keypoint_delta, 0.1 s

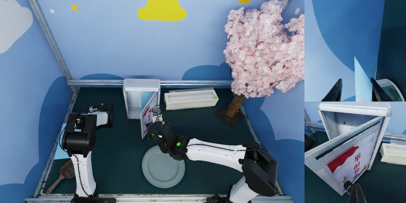R 17 686 452, -27 39 88, 96 0 29, 0. L -394 790 505, -97 20 11, 21 98 -1, 45. Camera 895, 1 76 64, 100 -1 0

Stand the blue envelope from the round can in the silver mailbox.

R500500500 L500506497501505499499496502
